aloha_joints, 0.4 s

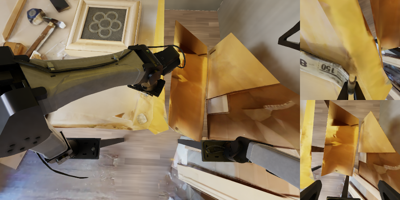R joints -13 76 98 -85 -7 -12, 272 -348 317, 47 2 -88, 3 -100 -1, 92. L joints -54 114 82 -52 -3 -29, 243 4 47, 10 -4 -99, -41 -91 -1, 10. Camera 56 -1 564, 26 1 -97, 2 -100 -1
[-0.937, 1.994, 1.436, -0.913, -0.046, -0.510, 0.10, -0.222, 1.324, 1.717, -1.480, -0.116, -0.215, 1.00]

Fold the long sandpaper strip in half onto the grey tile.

[-0.911, 1.891, 1.410, -0.978, -0.050, -0.800, 0.00, -0.141, 1.231, 1.566, -1.399, -0.110, -0.081, 0.54]
